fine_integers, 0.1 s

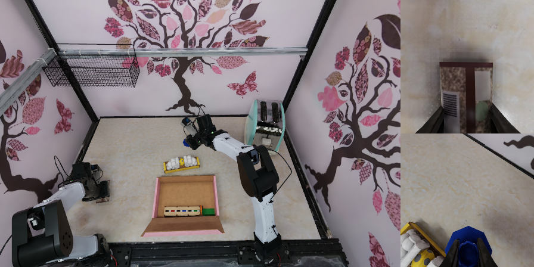R 481 -17 116, 49 55 -67, 74 -67 -1, 22. L 262 380 16, 37 8 -93, 23 -97 0, 50. Camera -143 -54 879, 65 -2 -76, -3 -100 0
48063,-1708,11558,-23779,-10434,-10504,2240,26171,37998,1622,-30247,-3495,-5880,4986

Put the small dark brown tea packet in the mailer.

43629,95,13285,-22310,-11951,-10458,900,26172,37988,1628,-30246,-3495,-5882,3824
